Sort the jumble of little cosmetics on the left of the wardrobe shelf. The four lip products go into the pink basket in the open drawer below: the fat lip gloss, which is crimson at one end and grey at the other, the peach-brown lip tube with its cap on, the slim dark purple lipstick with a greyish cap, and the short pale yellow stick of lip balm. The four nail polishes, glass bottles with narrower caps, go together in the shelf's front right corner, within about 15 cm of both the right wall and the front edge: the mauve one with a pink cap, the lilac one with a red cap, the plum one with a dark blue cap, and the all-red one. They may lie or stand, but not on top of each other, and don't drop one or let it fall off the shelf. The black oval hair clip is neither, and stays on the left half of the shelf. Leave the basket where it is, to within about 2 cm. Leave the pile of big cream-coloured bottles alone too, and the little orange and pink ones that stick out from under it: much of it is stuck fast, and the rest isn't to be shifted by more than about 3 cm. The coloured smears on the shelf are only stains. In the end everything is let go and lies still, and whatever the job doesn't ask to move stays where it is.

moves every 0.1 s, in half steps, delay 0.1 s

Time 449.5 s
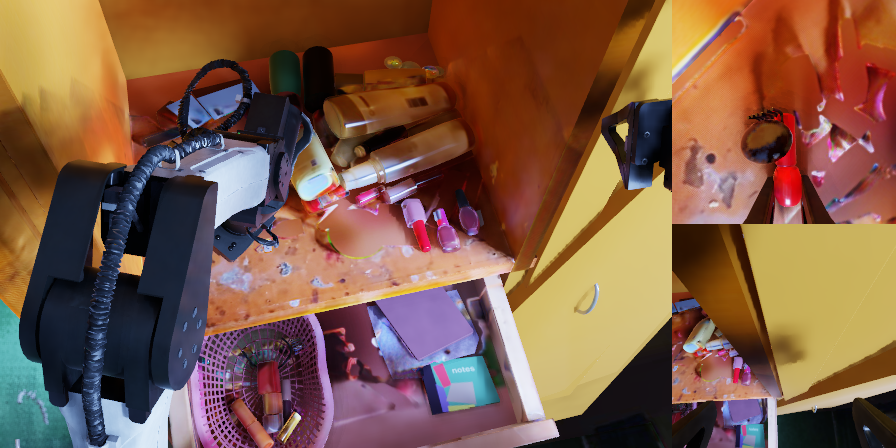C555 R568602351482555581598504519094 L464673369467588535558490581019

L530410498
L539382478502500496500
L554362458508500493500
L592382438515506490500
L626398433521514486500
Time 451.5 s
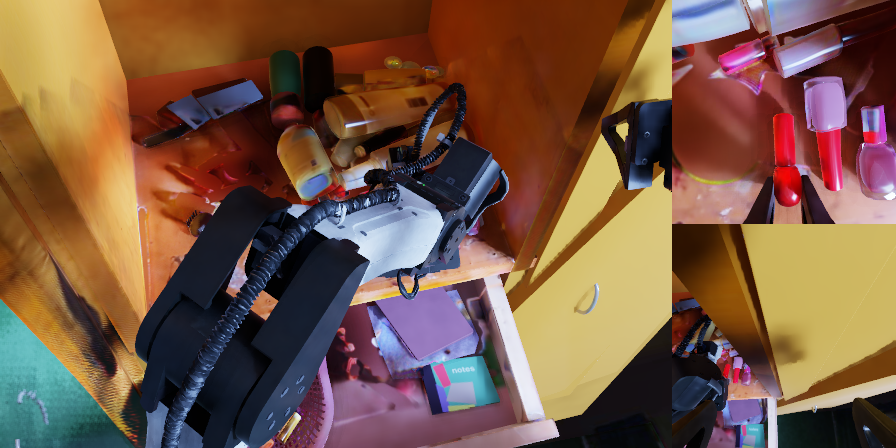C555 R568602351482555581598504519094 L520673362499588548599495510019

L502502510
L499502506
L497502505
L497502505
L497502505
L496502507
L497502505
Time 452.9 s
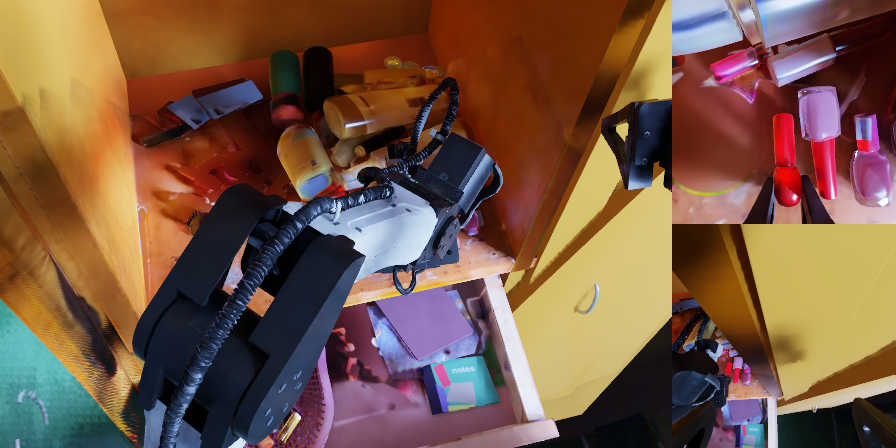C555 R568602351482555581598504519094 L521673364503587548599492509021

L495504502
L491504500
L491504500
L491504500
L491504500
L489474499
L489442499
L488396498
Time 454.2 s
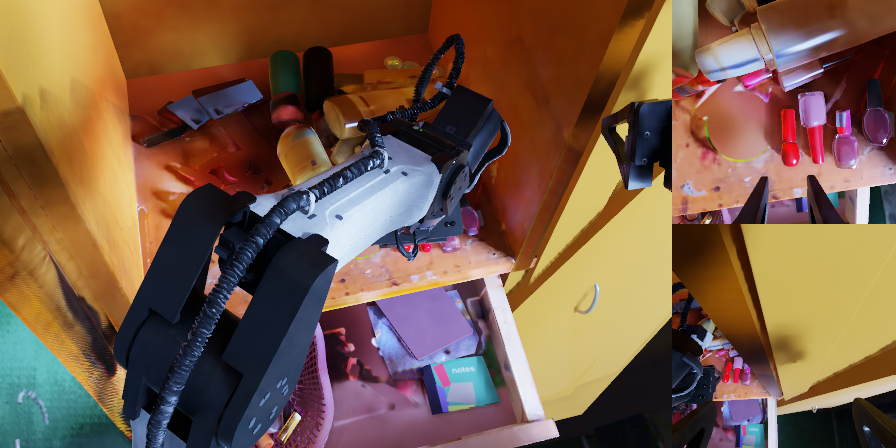C555 R568602351482555581598504519094 L519658360500591542599496509028

L497416360499496506500
L486442373501492507500
L479466416503490506500
L480478456510490503500
L484470483513490500500
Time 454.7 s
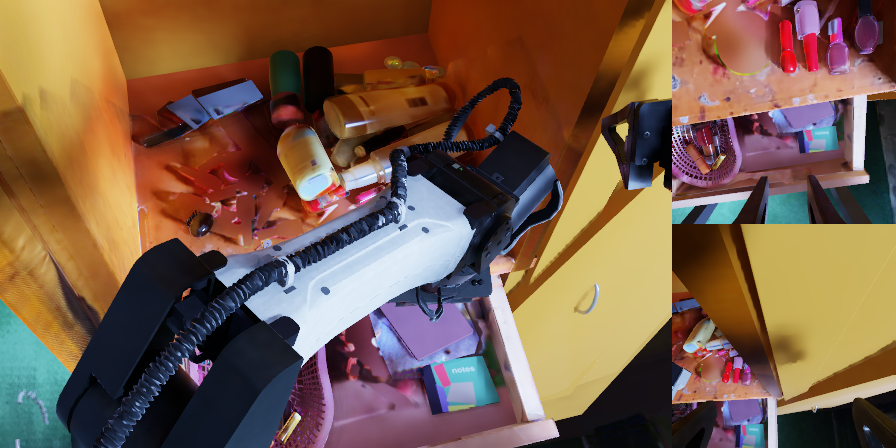C555 R568602351482555581598504519094 L521653338497594534600500507028

L489458494515492497500
L499442506519494494500
L499440506519494494500
L502440505519496494500
L501440507519496494500
L499440506519496494500
L499440506519496494500
L501440507519496494500
L501440507519496494500
L502440505519496494500
L502440505519496494500
L501440507519496494500
L500500500500500500500
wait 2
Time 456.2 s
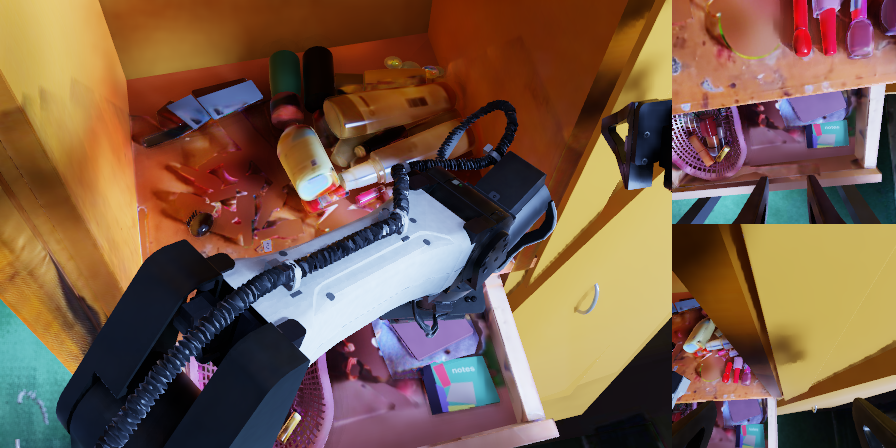C555 R568602351482555581598504519094 L519656335494595531600503509028

L502488501
L503476504506500497500
L503476504506500497500
L503476504506500497500
L503476504506500497500
L503476504506500497500
L503476504506500497500
L503476504506500497500
L503478504506500497500
L503478504506500497500
L503482504
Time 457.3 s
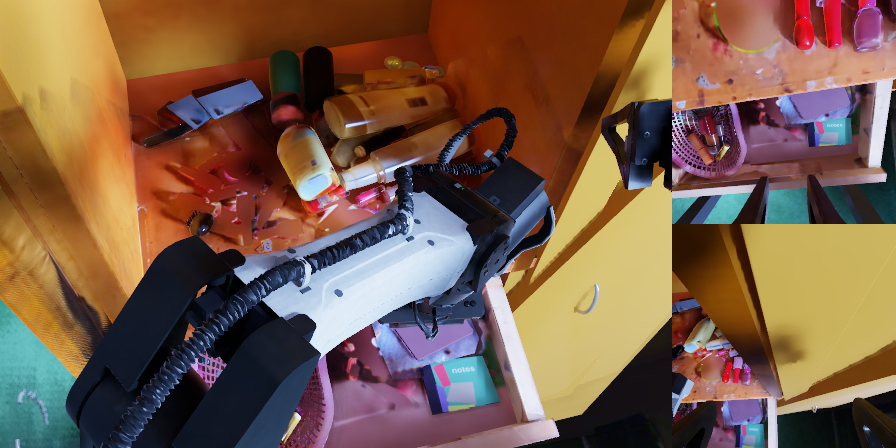C555 R568602351482555581598504519094 L519657335494595530600504509028

L501488503
L501490503
L501490503
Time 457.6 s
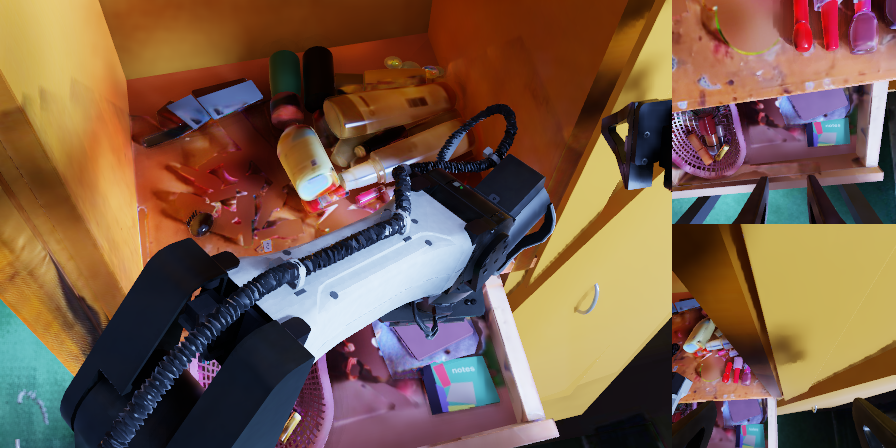C555 R568602351482555581598504519094 L519657335494595531600503509028

done
